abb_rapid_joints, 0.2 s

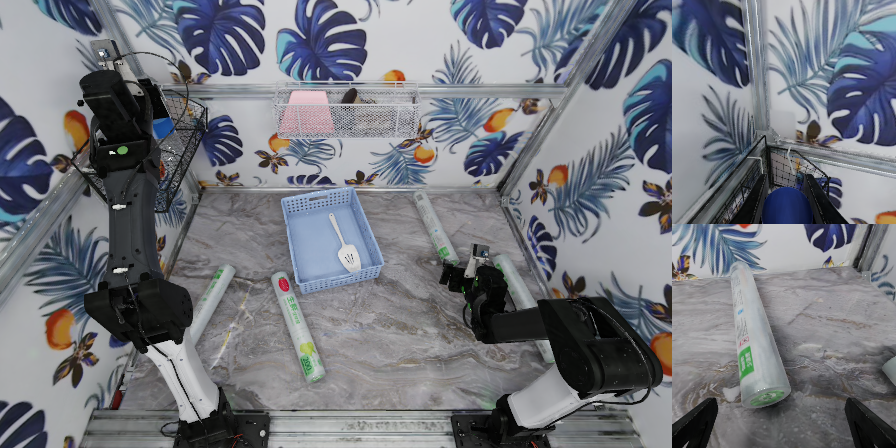R joints 4 96 23 50 9 6, 396 -309 62, 91 -11 -40, -13 -99 -4, 94. L joints 16 116 135 -15 -4 1, 565 472 509, 94 32 7, 33 -95 -1, 28. Camera -56 61 808, 63 0 -78, 0 -100 0
T_ROB_R: MoveAbsJ [3.6,96.2,22.9,50.2,9.4,6.1], vmax, fine, tool0;
T_ROB_R: g_MoveTo 94.3;
T_ROB_L: MoveAbsJ [15.5,115.8,135.2,-14.6,-3.6,1.1], vmax, fine, tool0;
T_ROB_L: g_MoveTo 27.9;

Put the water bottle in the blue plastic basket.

T_ROB_R: g_MoveTo 94.4;
T_ROB_L: MoveAbsJ [14.7,113.1,135.0,-10.7,-2.9,0.7], vmax, fine, tool0;
T_ROB_L: g_MoveTo 0.0;
